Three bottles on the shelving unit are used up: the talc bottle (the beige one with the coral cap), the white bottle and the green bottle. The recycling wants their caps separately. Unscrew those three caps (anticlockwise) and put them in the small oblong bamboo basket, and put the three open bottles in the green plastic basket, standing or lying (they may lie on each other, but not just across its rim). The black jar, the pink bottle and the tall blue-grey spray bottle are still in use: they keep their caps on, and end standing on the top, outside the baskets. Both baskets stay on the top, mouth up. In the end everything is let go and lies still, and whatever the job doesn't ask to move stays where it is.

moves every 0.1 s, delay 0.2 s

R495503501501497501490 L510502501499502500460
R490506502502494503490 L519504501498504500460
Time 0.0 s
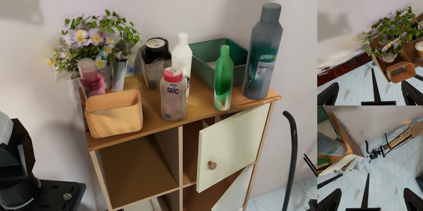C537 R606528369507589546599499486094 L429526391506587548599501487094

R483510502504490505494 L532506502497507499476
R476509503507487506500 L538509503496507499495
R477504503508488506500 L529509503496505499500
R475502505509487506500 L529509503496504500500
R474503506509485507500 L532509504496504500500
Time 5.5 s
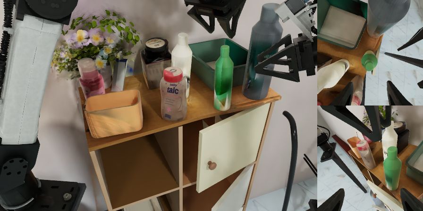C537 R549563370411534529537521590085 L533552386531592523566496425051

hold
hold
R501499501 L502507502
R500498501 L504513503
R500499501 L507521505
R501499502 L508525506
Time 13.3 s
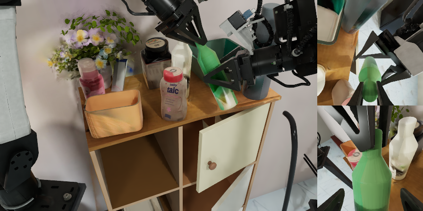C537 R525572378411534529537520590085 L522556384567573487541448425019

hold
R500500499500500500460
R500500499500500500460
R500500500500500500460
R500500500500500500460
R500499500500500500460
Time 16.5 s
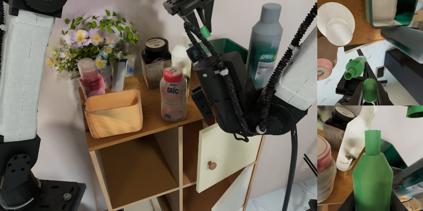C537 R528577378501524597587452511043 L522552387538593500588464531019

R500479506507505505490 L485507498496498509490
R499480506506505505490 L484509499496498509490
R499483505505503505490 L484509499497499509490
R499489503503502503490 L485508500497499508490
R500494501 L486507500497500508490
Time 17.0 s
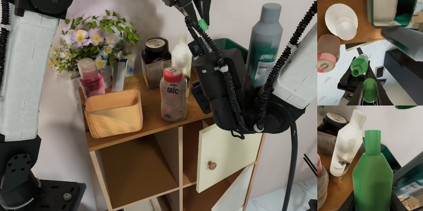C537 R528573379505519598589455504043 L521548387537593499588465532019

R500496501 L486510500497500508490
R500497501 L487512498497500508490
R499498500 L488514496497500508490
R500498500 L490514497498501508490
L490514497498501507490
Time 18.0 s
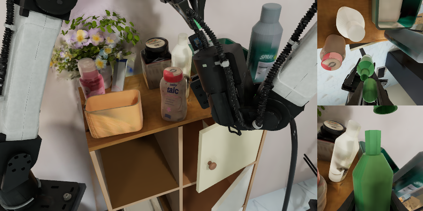C537 R528571380506517598590456502044 L518549388532595498590470533019

R499502500
R499502500
R499502500
R499502500
hold
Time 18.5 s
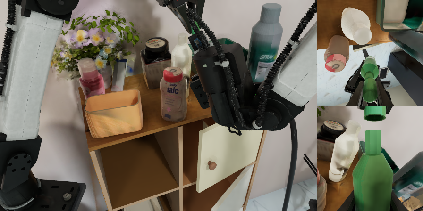C537 R528571380506518598590456502044 L517550388530595498590473533019

hold
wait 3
L494502498501501501490
L486506496501502503490
R502498504499501500490 L473509493502504506490
R505494508499503502490 L463505492505506508490
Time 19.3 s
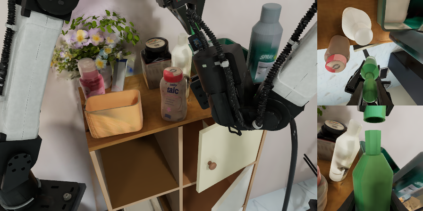C537 R528572380505519598589455504044 L516553387528596496591475533019

R505490509500504504490 L464503493505505508490
R507486512499504506490 L464505494504505508490
R508486513498504505490 L464506494505506509490
R510488514496504504490 L458507493505506510490
R508493511496503503490 L466502496506505507490
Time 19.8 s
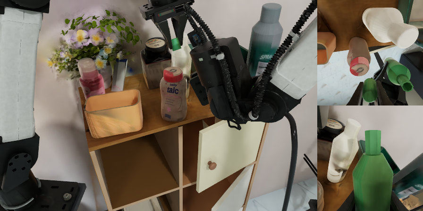C537 R529570383508521598590456502044 L503559382515599495595487527019

R508494512494503503490 L468504497506506506490
R509493515493503503490 L468510496506506507490
R510490520492504504490 L463516493505507510490
R509491515494503504490 L472510497505506507490
R507492516492503504490 L474512498506506507490
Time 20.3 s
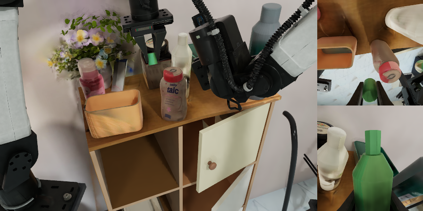C537 R532566390512527596592460500044 L490565378503600496598498519019

R506493518490503504490 L473516498506506507490
R506490522489503505490 L471518495506506508490
R504488527488504506490 L475519497505505507490
R502492529484503505490 L479520501506504505490
R501501521486502503490 L486513504506503503490
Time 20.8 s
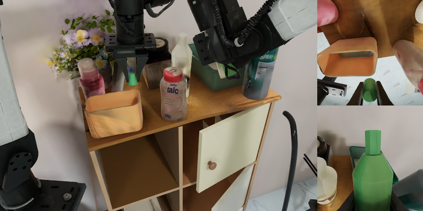C537 R533558399514536592595467499044 L479574374491600498599510511019

R500504521484502502490 L490512505505502501490
R500506522482502501490 L494512507506501500490
R500507518485502500490 L495508506505500499490
R504506522486503500490 L496508505504500499490
R506510523484503498490 L497508507504500499490
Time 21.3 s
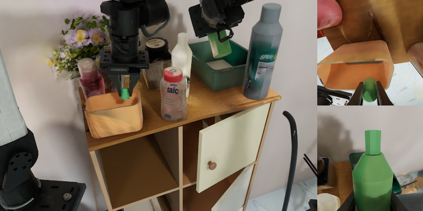C537 R531552412514549586597474499044 L475582373486599499599514508019

R507518533482503496490 L496509505503500499490
R512526535482503495490 L496509504
R514530525483502493490 L497506504
R517538518483501490490 L498505504
R519541515484499488490 L497505504
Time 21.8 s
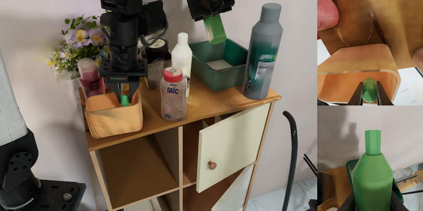C537 R533554426518561577596473499044 L475587374488599501599512507019

R522542517485499486490 L497506503
R519534513488499488490 L496505502
R523533512489498487490 L496505502
R525533510489497485490 L496506502
R526531511490497484490 L496507502
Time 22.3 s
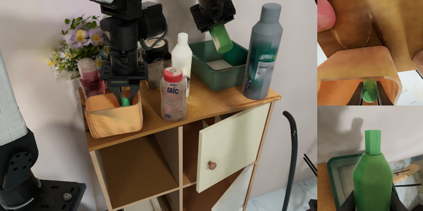C537 R540567433526569567592462504044 L475588374489599502599511507019

R527538510491498485490 L495508502
R527541505491499486490 L495508502
R522533502494499488490 L495507502
R519534499496500490490 L496506502
R516535497497500492490 L496506502
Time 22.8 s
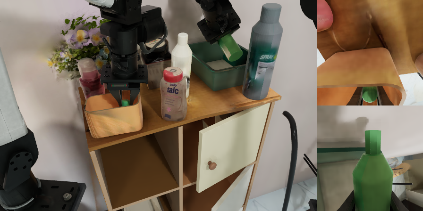C537 R547577437532572562587452511044 L475591374489599503599511507019

R514531498498501494490 L496506501
R514528498498501494490 L495506501
R513526499499502495490 L495505501
R513525498499502495490 L495504501
R513525497498502495490 L496504501
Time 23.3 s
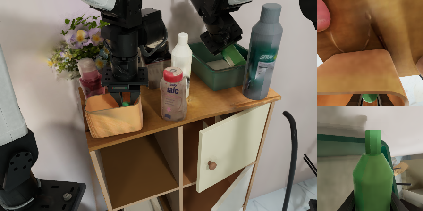C537 R549585437533571562585449513044 L475592374489599503599511507019

R513524497498502495490 L496505501
R513523497498502495490 L495505501
R513521496498502495490 L495504501
R513521496497502495490 L495503501
R513522495497502495490 L495502501
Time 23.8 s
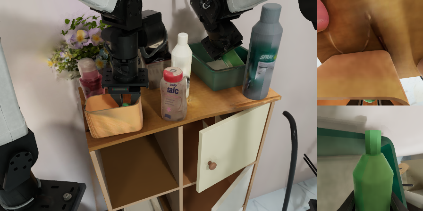C537 R550589437533571562585449512044 L475593375489599503599510507019

R512520495497502495490 L495502501
R512519495497502495490 L495502501
R511517495497501495490 L496502500
R511516495497501495490 L497502500
R512516494496502495490
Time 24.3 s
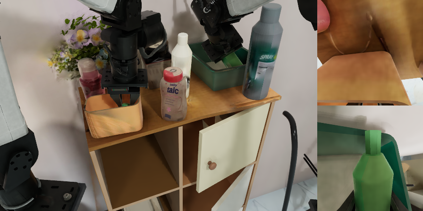C537 R550590437533571563585450512044 L474593375489599503599511508019

R511514495497502495490
R511513495497502495490
R508509496498501496490
R504504498
hold
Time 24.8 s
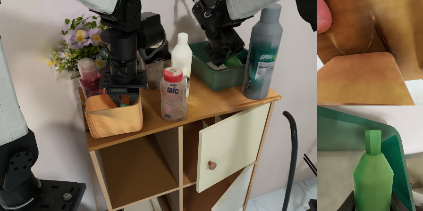C537 R552594436536571560584447512044 L474594375488599503599512508019

hold
hold
hold
R500501499499500500514 L500500500500500500514
R500501499499500500509 L500500500500500500509
R500501499499500500508 L500500500500500500507
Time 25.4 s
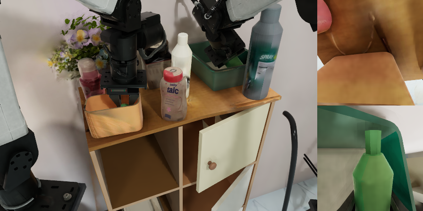C537 R553594436537570560583446512044 L474594375488599503599512508020

hold
R499501499
R498501499
R498501499
R494493496 L502489499
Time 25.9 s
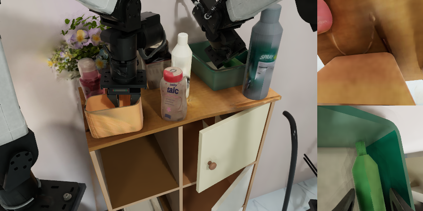C537 R553594436538570560583445512053 L473594375488599503599512508028

R489485493 L503479499
R481470490499498501500 L504461499
R476457489499497502500 L507446500
R479458493497493503540 L511441504503504498500
R487463497495489503540 L512444506504507498500
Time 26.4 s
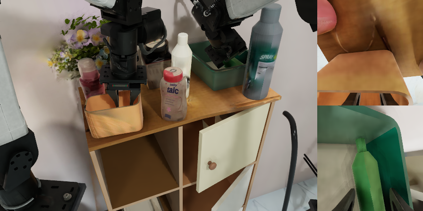C537 R552592434539572558582444515053 L474587376487599502599513508028

R496470501493487503523 L513449506504510499500
R497477500495489503500 L508465502502508500500
R499477502494488504500 L510469507503511500529
R498476503493485505500 L514472511504514500529
R497471505493484506500 L520469517506516499515
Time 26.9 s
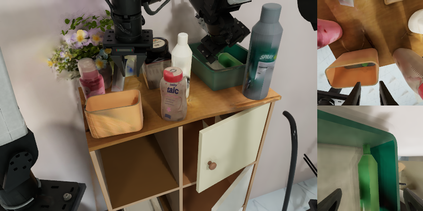C537 R550587434532577555580447528093 L480570380492599509600508501041

R495460503493481508500 L530465522508520498500
R492452499491478509500 L537464524509523498500
R488445492493478511500 L538468521509523498500
R486441487495479512500 L534473517508521498500
R486444480496481512500 L530478513507519499500
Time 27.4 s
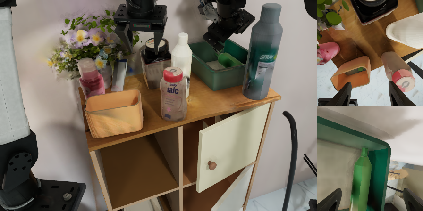C537 R550576438516583553577456547093 L492558390499598520598505479056

R487457482497485510500 L520484508505513500500
R488454481500487511500 L520486508505512499500
R489451478501488512500 L519486507505511499500
R490443477503488514500 L524483511506512498500
R491451481503490512500 L520486508506509498500
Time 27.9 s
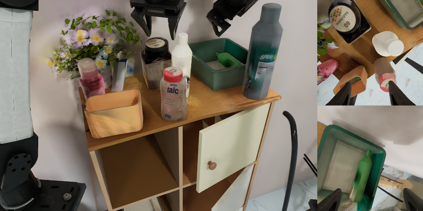C537 R548563433500587550573466560093 L500554394503597525593506463056

R492451478505490513500 L518488506505509498500
R492453473505490514500 L516489505504508499500
R492451468505489516500 L520487508505509498500
R492457476505491514500 L516490506504507498500
R491461473506490514500 L513492503504506498500
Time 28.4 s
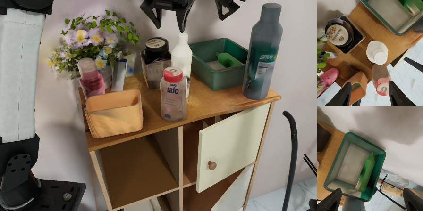C537 R548549426485584552571473565093 L506551398507596528589507455056

R490467467505488515500 L512491503503505498500
R491468459505487517500 L514490504504505498500
R491467471506489514500 L513491503504504497500
R488467469507489515500 L510493500503503498500
R485473465506488515500 L508493500502503498500
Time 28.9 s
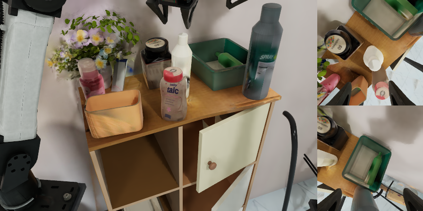C537 R549540414469579553570481569093 L509550399509595530586507450056

R485479454503487516500 L507493500502502498500
R487478465504489513500 L507493500502502498500
R484479465504489514500 L507494500502501498500
R481486462503488514500 L506494500502501498500
R480492453501487515500 L504497500
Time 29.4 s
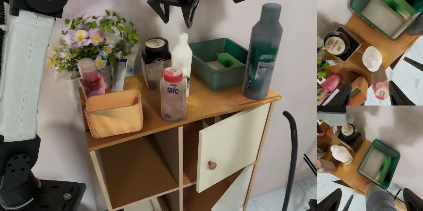C537 R547534402455573551565487575093 L510549399510595530586507449056

R482489464502490513500 L502498501
R480490466502489514500 L501499502
R477497465501488515500 L502499502
R476506457498486516500 L501499502
R479500467499489513500 L501499502
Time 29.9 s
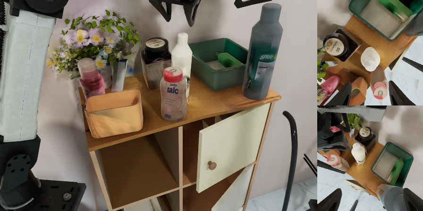C537 R544537389443569545559496580093 L510548399511595531585507448056

R479502471500488515500
R479509473501487517500
R481515473499487516500
R485515479500488516500
R487509487503489515500
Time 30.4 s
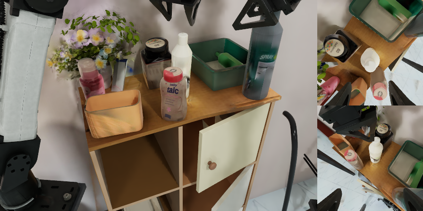C537 R540547378431564534551508586093 L511548399511594531585507449056

R491509489503489515500
R491500491504491512500
R491498493505491511500
R492500494504492510500
R494505493502492509500
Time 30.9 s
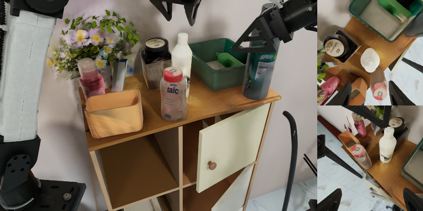C537 R539554375423556529544514589093 L511548399511594531585507449056

R495505493501493508500
R494503493502493507500
R494502493502493507500
R494502493502493507500
R495503493501494507500
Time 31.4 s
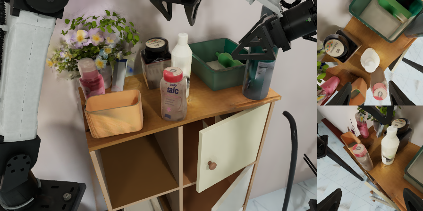C537 R539557375420553527540515590093 L511548399511594531585507449056

R495502493500494507500
R495499493501495506500
R495497493501495506500
R495496492501495505500
R495495492500495505500
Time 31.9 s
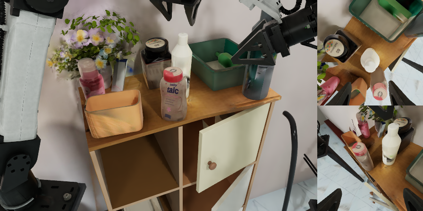C537 R539560376418551526539516591093 L511548399511594531585507449056

R495495492500496505500
R495495492500496505500
R496496493500496504500
R497496495500497503500
R498497497
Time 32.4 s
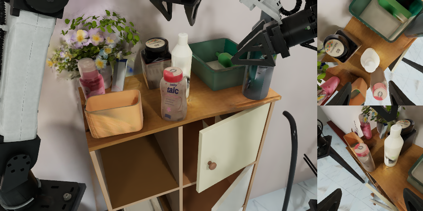C537 R538559374416549524536517592093 L511548399511594531585507449056

R500498498
R500499499
hold
hold
hold
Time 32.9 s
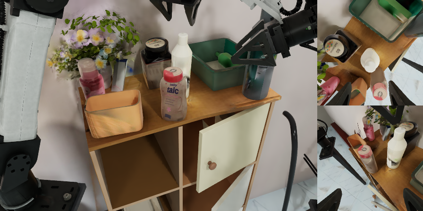C537 R537559374414547522534517593093 L511548399511594532585507449056

L501507502
L502514504
L503521506
L503524506
L503520506
L503516507
L502514506
L501512506
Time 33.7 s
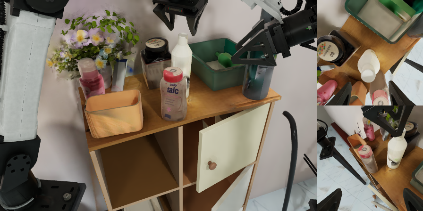C537 R537558374414547522534517593093 L512556401511594531585508448056

L500512505
L499512505
L498513505
L497513504
L497511503
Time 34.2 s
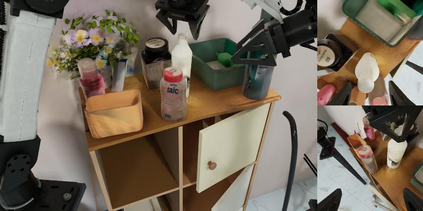C537 R537558374414547522534517593093 L514558402512594532585507447056

L497509503
L497508502
L496507501
L496507501
L496507501
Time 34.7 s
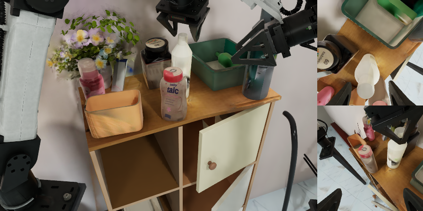C537 R537559374415547522534517593093 L514559403512594533585507448056

L496506500
L498504500
hold
hold
hold
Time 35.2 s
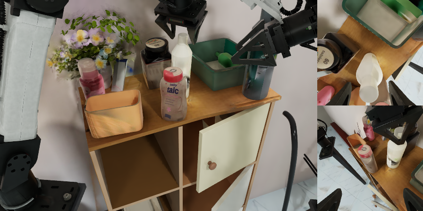C537 R537559374415547522534517592093 L513561403511594532585508448056

L501500499499500500460
L501500499499501500460
L501499500500500500463
L500499499500500500476
L500499499500500500477
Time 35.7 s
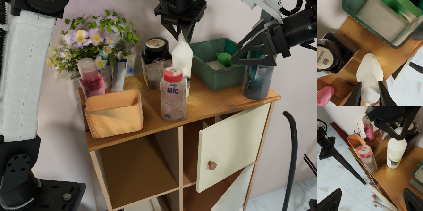C537 R537559374415547522534517592093 L513561403511594532585507448024

L500499499500500500477
L500491499
L500483499
L500472499500501499490
L500461499
L504458496499504494490
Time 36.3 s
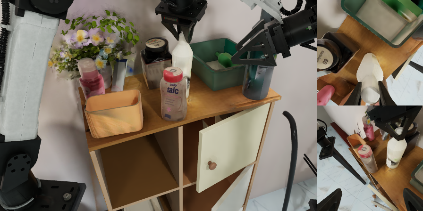C537 R537559374415547522534517592093 L513560403510595529585507448024

L507461492496508492490
L509476485492512489490
L512487480490515486490
L512495478489516483490
L514491478491517479490
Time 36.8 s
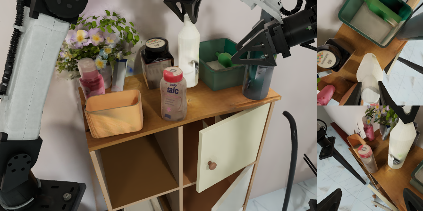C537 R537559374415547522534517592093 L517551401521595522580496441024

L514480479495517474490
L515471481498517470490
L514468479500516468490
L514468477500516468490
L514470477501515470490
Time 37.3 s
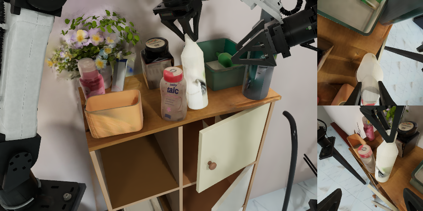C537 R537559374415547522534517592093 L517558393539592500567472432024

L514468480502513471490
L514468484502511473490
L513467487503509474490
R495503502 L513467490503508477490
R489507504 L511468491503507479490
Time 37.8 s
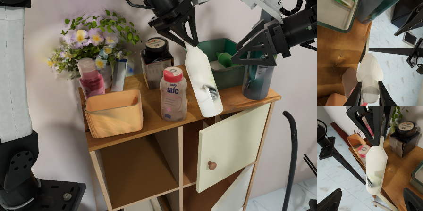C537 R537559374415547522534517592093 L517558386557582489552455427024

R482511506 L511468493504506483490
R478515507 L509469494504505485490
R481516508 L508469494504504487490
R485515509498503500500 L507470494504503488490
R488512508499503500500 L506471494504503489490
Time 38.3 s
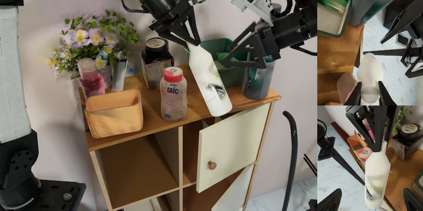C537 R532561374414547522532516593093 L518557385563577487545450426024

R489512507 L506474495503503490490
R490511507 L505482497502502493490
R492510505 L503493499500501496490
R492511504
R491511504
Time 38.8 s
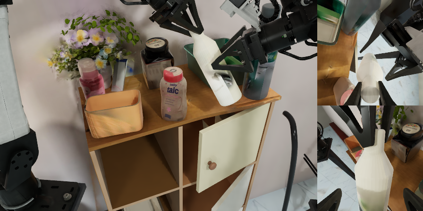C537 R528563377415547524534516593093 L520550384570570488538448423024

R491512504 L500502501
R493511503 L500502500
R496509502 L500502500
R497508501 L500502500
R498509501 L500502500
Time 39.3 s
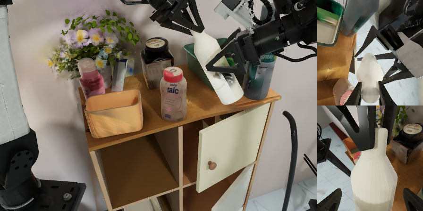C537 R526564377415547524535516593093 L520549384570570488538448423024

R498509500 L500502500
R498508500 L500502500
R498507500
R498504500 L500502500
hold
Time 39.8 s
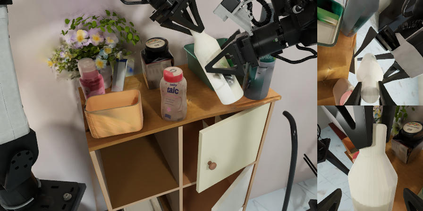C537 R525565377415547524535517592093 L520549384570570488538448423024

hold
hold
hold
hold
R500500500500500500460
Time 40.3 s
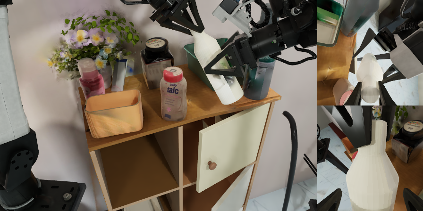C537 R525566378415547524535517592093 L520549384570570488538448423024

R500500500500500500460
R500500500500500500460
R500500500500500500460
R500500500500500500460
R500500500500500500460
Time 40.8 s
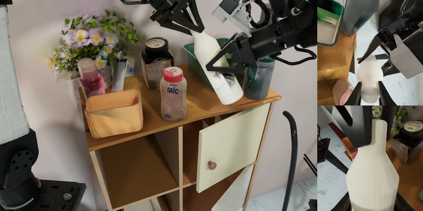C537 R525566378415547524535517592054 L520549384570570488538448423024

R500500500500500500460
R501500500502504499490 L500501500498496502490
R501500501504508497490 L500501500496492504490
R502500501508515495490 L499501501492486506490
R503497503511520493490 L499498503490480507490
